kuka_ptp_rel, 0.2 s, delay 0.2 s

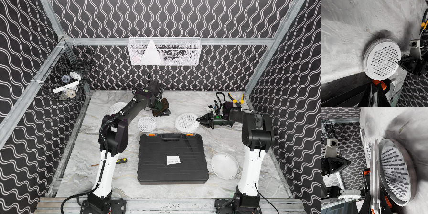R joints -4 130 83 -26 -73 21, 446 -178 61, 16 95 -28, -12 -26 -96, 11. L joints -25 131 118 -50 31 -45, 457 2 124, 13 -62 -77, 17 -75 64, 12. Camera -123 48 879, 64 0 -77, 0 -100 0

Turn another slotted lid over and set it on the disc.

R: PTP_REL {A1 -0.91, A2 0.51, A3 0.88, A4 -3.67, A5 -0.10, A6 -3.35}
R: GRIP(0.0)
L: PTP_REL {A1 -2.42, A2 3.54, A3 4.88, A4 -0.37, A5 -1.04, A6 -2.14}
L: GRIP(6.6)
